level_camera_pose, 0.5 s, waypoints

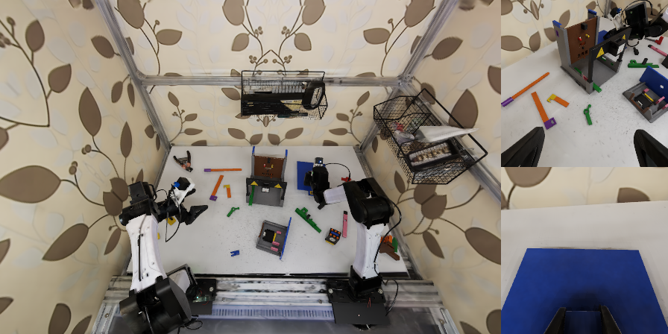R 315 851 648, 12 46 88, 99 1 -14, 26. L -192 645 376, 71 43 56, 63 -1 -78, 85. Camera 889, -1 78 63, 100 1 0
R579713412512546588599501486026 L452661344571543556563499422085

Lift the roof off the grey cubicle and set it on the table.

R580717412514546588599500485000
